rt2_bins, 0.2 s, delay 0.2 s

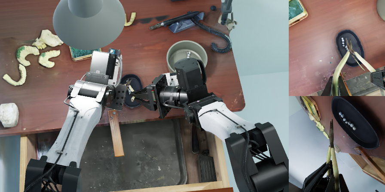R 434 19 94, 32 84 -44, -66 -14 -74, 8. L 448 83 94, 40 -15 -91, -36 -93 0, 10. Camera 3 42 1119, 38 -4 -92, -11 -99 0

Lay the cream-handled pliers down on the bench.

0 127 130 124 128 129 128 255 127 129 124 128 129 128 255
